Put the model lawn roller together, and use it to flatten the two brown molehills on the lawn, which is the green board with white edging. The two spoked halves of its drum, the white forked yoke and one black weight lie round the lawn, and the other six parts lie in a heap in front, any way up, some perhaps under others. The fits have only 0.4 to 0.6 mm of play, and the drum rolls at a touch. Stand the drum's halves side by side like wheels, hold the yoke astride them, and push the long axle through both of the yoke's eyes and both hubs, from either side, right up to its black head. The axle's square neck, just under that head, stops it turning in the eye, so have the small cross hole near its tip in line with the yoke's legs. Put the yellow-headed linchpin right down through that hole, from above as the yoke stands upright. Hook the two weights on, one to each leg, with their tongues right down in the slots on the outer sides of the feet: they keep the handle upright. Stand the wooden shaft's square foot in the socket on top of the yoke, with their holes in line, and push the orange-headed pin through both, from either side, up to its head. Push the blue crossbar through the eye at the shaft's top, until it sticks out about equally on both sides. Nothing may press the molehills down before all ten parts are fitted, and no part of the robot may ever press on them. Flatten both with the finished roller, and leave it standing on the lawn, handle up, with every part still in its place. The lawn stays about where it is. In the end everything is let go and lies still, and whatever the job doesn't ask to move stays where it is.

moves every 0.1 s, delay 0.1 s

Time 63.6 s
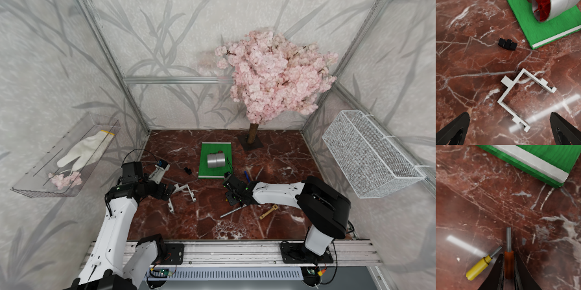C551 R515699323481591537589500546009 L437664322523582552591500459096

R502500500500500499492
R502500500500500499492
R502500500500500499492
R502490500
R501479500
R500470501
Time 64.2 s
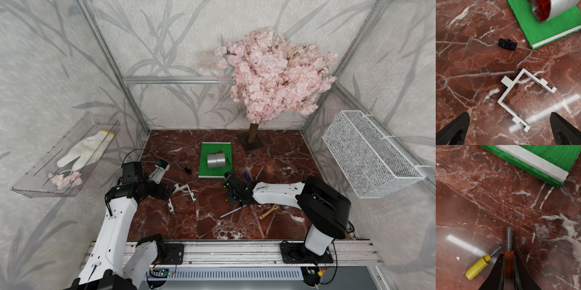C551 R517699322483592535589499546009 L437664322523582552591500459096

R496463504
R491467508503501504492
R490475508503501504492
R491484508503501504492
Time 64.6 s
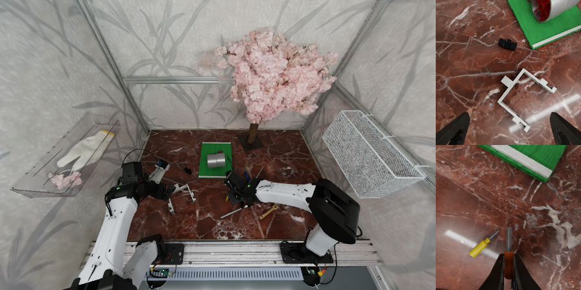C551 R518693321485593534589498546009 L437664322523582552591500459096

R491487508503501504492
R489487509504501505492
R488486510504501505492
R489487509504501505492
